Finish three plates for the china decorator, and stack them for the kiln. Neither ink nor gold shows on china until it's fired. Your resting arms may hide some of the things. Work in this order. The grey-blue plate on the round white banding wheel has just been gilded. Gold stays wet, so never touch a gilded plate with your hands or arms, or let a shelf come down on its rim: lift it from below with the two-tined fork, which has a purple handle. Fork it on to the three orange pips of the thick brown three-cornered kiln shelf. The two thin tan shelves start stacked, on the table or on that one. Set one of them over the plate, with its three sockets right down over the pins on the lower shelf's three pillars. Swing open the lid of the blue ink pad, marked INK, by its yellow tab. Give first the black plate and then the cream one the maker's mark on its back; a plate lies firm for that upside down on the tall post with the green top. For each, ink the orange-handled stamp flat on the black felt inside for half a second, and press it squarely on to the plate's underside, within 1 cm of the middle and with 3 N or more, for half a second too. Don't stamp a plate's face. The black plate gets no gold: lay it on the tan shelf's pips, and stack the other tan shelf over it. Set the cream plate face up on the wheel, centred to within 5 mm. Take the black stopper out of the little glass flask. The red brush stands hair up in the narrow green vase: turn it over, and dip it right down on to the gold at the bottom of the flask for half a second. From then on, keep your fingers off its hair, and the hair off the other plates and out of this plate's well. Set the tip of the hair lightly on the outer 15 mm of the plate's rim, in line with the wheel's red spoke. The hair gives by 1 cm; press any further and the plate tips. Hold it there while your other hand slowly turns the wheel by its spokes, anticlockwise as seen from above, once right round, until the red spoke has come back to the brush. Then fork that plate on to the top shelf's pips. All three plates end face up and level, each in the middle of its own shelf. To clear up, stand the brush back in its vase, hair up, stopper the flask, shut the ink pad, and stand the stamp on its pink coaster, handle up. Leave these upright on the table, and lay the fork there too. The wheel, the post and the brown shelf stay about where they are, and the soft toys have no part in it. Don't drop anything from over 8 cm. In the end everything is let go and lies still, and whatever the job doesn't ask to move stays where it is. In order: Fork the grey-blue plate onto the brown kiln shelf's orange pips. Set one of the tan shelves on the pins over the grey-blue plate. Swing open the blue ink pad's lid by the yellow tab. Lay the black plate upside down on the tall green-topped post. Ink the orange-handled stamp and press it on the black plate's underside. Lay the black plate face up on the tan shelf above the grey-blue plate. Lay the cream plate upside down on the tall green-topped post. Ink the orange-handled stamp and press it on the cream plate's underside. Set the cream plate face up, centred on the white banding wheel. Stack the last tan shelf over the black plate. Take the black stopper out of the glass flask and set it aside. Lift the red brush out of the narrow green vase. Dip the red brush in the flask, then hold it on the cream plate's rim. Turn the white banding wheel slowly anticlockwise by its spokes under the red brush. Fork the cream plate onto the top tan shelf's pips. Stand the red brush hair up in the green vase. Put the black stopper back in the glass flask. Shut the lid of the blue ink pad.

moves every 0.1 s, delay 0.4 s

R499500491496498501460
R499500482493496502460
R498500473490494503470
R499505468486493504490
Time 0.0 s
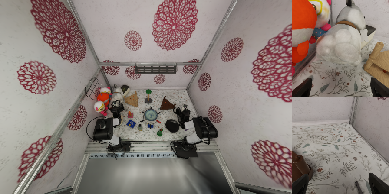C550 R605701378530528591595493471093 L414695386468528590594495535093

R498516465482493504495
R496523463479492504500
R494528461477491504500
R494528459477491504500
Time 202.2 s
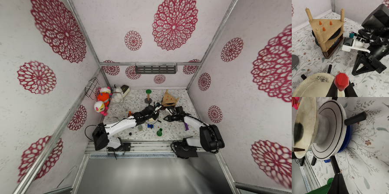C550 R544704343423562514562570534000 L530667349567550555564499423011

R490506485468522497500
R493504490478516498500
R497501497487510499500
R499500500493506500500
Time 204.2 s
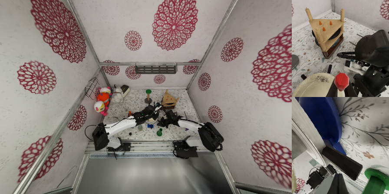C550 R527710331427568500561565454000 L530667349567550555564499423011

R512504510529479502500
R511504510529479502500
R512504511529479501500
R511504512529479500500
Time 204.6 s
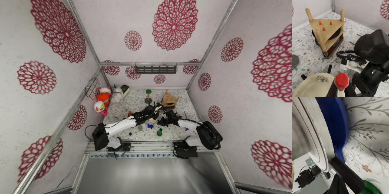C550 R529711335426567505564573477000 L530667349567550555564499423011

R510503513529479500500
R508502516530479500500
R507500518530479500500
R505498522531480500500
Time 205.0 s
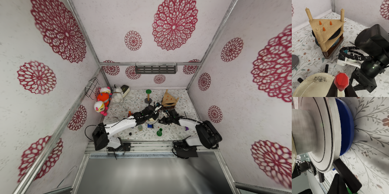C550 R533711340424564510565576508000 L530667349567550555564499423011

R504495525532480500500
R503495527533480499500
R502495528532480498500
R500495529532480498500
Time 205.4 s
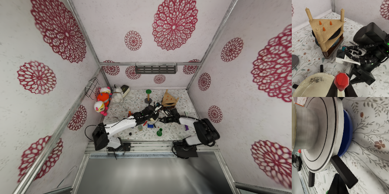C550 R536713344424563513563568537000 L530667349567550555564499423011

R498496530531481497500
R495496531530481497500
R493497532528482496500
R496492526523486498500
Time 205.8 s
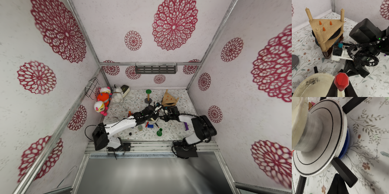C550 R538713353423562517556552564000 L530667349567550555564499423011

R500488518518489499500
R514482497507496502500
R527479481496501504500
R533477469487507506500
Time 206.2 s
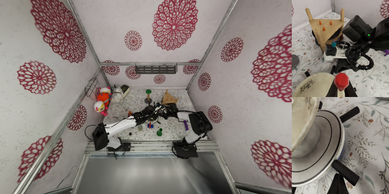C550 R536713362423560520546531583000 L530667349567550555564499423011

R533481461480509507500
R517495452467515509500
R504506445455520511500
R494510444448525512500
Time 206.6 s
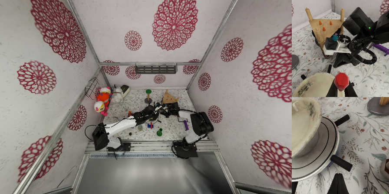C550 R541707365423559524545524586000 L530667349567550555564499423011

R490507449447527511500
R487504458448529509500
R487503463448530506500
R485505467449531504500
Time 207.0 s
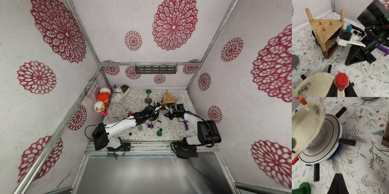C550 R548703354423560522556547568000 L530667349567550555564499423011

R485507470449532502500
R485508474452531499500
R486509479456529498500
R489507485467522497500
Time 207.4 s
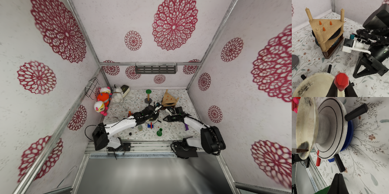C550 R543703341423562513563574524000 L530667349567550555564499423011

R492505491477516498500
R497503496486510498500
R499502499492506499500
R500501501496503499500
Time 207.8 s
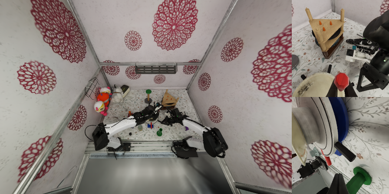C550 R536704333425566504563573475000 L530667349567550555564499423011

R500501500498502499500
hold
hold
hold
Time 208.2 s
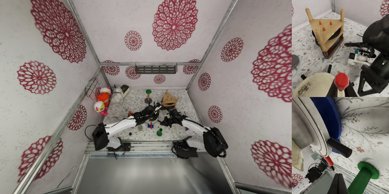C550 R535705331426568502561568459000 L530667349567550555564499423011

hold
R497500501497503500500
R494499502494506500500
R485506504496505501500
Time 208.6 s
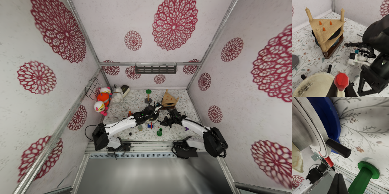C550 R535705331427568502561567457000 L530667349567550555564499423011

R477513507499504502500
R477518506504499502500
R481521505507497502500
R494516506514492502500
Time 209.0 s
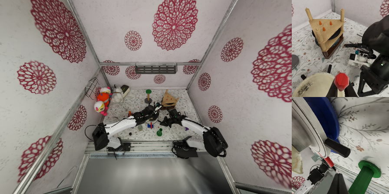C550 R534705330427569501560565453000 L530667349567550555564499423011

R502510509520487503500
R509504512526484503500
R512503512528482503500
R513503511528480503500
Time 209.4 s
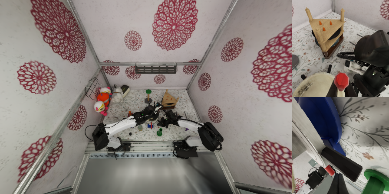C550 R527710331427569500561565455000 L530667349567550555564499423011

R512502510529479503500
R511502511529479502500
R511502511529479502500
R510502512529479501500
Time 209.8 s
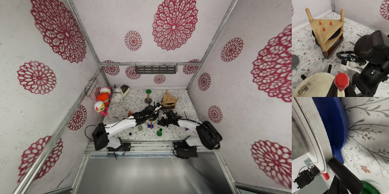C550 R529712335426567505564573477000 L530667349567550555564499423011

R510501514530479501500
R508500515530480500500
R507498518531480500500
R505496522532480500500
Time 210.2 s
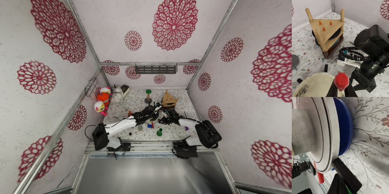C550 R533712340424565509565575507000 L530667349567550555564499423011

R504494525532480500500
R503494527532480500500
R502493527532481499500
R500494528532481499500
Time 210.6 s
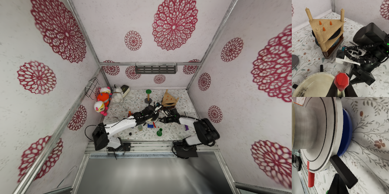C550 R536714344424564512563568536000 L530667349567550555564499423011

R499494528532481498500
R496495531531481497500
R494495533530482497500
R491495531527484497500
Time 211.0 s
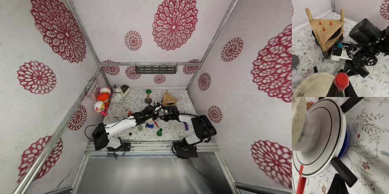C550 R538713353423562516557553563000 L530667349567550555564499423011

R490496528524485497500
R491496522519488498500
R492497518515491498500
R495499510509494499500
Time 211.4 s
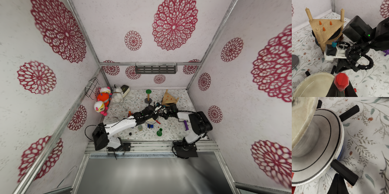C550 R536713362423561520546532583000 L530667349567550555564499423011

R497500504506496499500
R498501502503498500500
R499501500
R506498495500499501500
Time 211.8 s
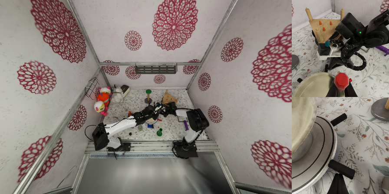C550 R534712369423559522538517591000 L530667349567550555564499423011

R513495490498500501500
R521490484495501502500
R528484479494502503500
R526481479495502504500
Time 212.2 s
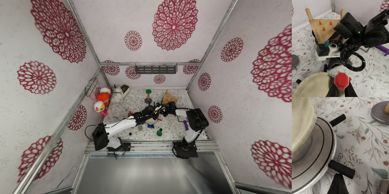C550 R534712370423560522537514592000 L530667349567550555564499423011

R522484480496501504500
R512491482496499503500
R506497485496498503500
R502500486496498503500
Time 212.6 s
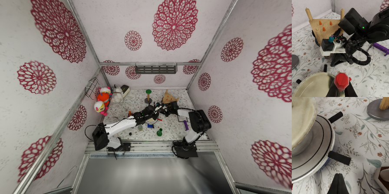C550 R540709369424560523540516590000 L530667349567550555564499423011

R501499489497498503500
R501498491498499503500
R501498491499499503500
R501498493
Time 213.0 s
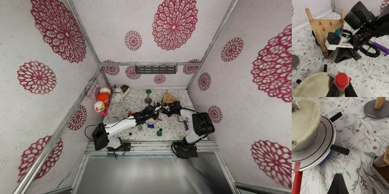C550 R544706367423560523541518589000 L530667349567550555564499423011

R500497496
R500498499
hold
hold
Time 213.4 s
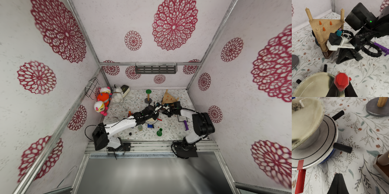C550 R544706365423559522540520589000 L530667349567550555564499423011

hold
hold
hold
R507495498499504497500 L499494500499500501490
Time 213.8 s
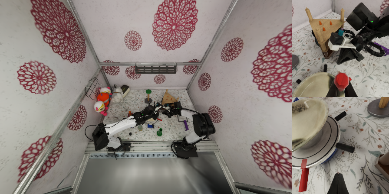C550 R544706364421558521540521589000 L530667349567550555564499423011

R514490494499507496500 L498489499499500503490
R529489486496515492540 L500474498499500502490
R541493479493522489540 L502461498500501500490
R554502469490529487529 L486459494499499501490
R562508462489534487505 L470464489496498504490
R565514455487537487500 L443484480493496508490
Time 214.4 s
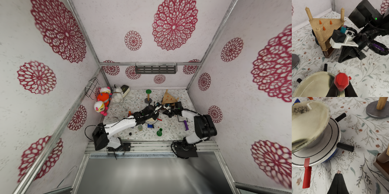C550 R546703363423558525542519589007 L530666348567551554564499423011

R565517452487537487500 L425498475491495510490
R565518452486537488500 L415510479493493508490
R566519450485537489500 L415519483495493506490
R565516453484537489500 L430535494499492502490
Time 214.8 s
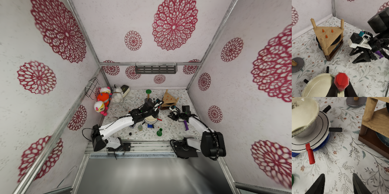C550 R563699354438565543566514573043 L527652347567550555564499423011

R561512455485536490500 L445543503503492499490
R552511463486531490500 L470547507503494499490
R547510469489527491500 L488538510504496498490
R531516484491518494500 L502517509504500498490
